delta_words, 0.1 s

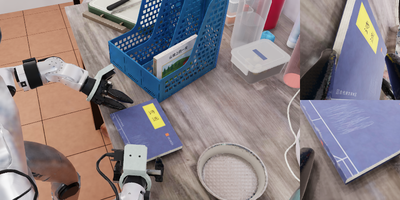R -22 690 448, 12 40 91, 99 -5 -11, 78. L -67 661 611, 86 49 -15, 42 -85 -32, 47. Camera 706, 0 72 69, 100 0 0

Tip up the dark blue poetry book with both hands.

R left 9 up 20 away 7 tipaway 6 ccw 4 tipright 4 close 1 L right 6 up 22 near 17 cw 4 close 1
